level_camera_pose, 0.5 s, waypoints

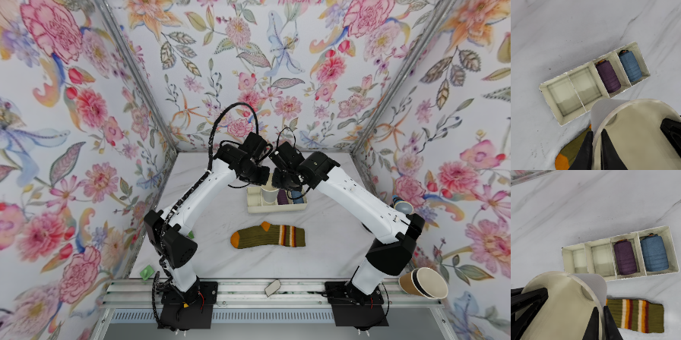R 97 539 386, -14 86 49, 97 21 -10, 6. L 24 549 405, 37 87 32, 89 -23 -39, 8. Camera 797, 0 77 64, 100 0 0
R524635346486586549597521490006 L506637351537587532589477461008

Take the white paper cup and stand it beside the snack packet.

R525635346486586549597521490024 L506637351537587532589477460004
